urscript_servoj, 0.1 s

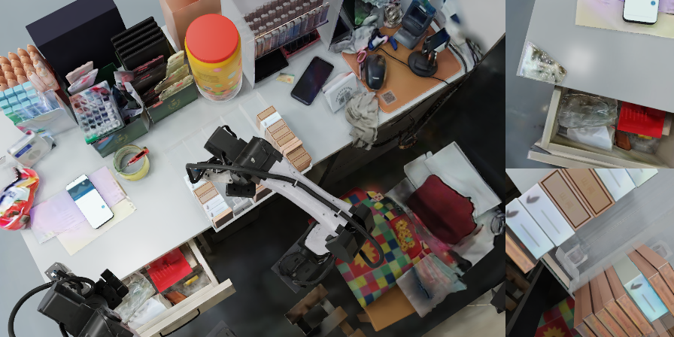R joints 8 79 84 -84 -3 -34, 249 -158 214, 18 9 -98, 68 -73 6, 51. L joints 12 77 98 -84 7 12, 276 245 298, 47 -2 -88, -1 -100 1, 92. Camera 3 46 1442, 19 -20 -96, -72 -70 1
servoj([0.1477, 1.3834, 1.4587, -1.4680, -0.0527, -0.5968]) # right
rq_move(112) # right
servoj([0.2144, 1.3427, 1.7031, -1.4615, 0.1267, 0.2024]) # left
rq_move(0) # left

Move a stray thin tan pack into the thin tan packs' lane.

servoj([0.2417, 1.4167, 1.4245, -1.4454, -0.0310, -0.6931]) # right
rq_move(113) # right
